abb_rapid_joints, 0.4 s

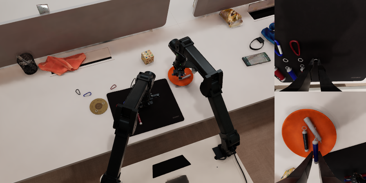R joints 8 145 144 -88 1 121, 477 -235 50, -3 0 -100, -92 39 2, 12. L joints -37 137 120 -73 -1 -37, 360 14 20, -2 1 -100, -4 -100 -1, 12. Camera -238 265 1246, 49 -17 -86, -33 -94 0
T_ROB_R: MoveAbsJ [8.3,145.4,143.7,-88.5,0.5,120.8], vmax, fine, tool0;
T_ROB_R: g_MoveTo 11.8;
T_ROB_L: MoveAbsJ [-36.9,137.0,120.5,-73.2,-1.2,-36.6], vmax, fine, tool0;
T_ROB_L: g_MoveTo 11.8;

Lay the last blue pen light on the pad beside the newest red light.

T_ROB_R: MoveAbsJ [9.6,143.0,140.3,-86.9,0.3,122.4], vmax, fine, tool0;
T_ROB_R: g_MoveTo 0.0;
T_ROB_L: MoveAbsJ [-36.9,137.1,120.3,-73.0,-1.3,-36.6], vmax, fine, tool0;
T_ROB_L: g_MoveTo 0.0;
